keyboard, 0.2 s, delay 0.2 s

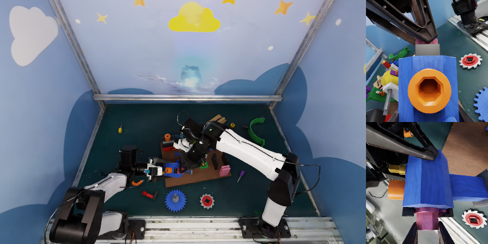R 12 683 314, -44 87 -22, 74 49 47, 23. L -51 741 342, 98 18 8, -2 49 -87, 57. Camera 879, 1 77 64, 100 -2 0

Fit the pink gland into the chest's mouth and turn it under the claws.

R> d2 f1 k4 e4 j2 x12 L> x13
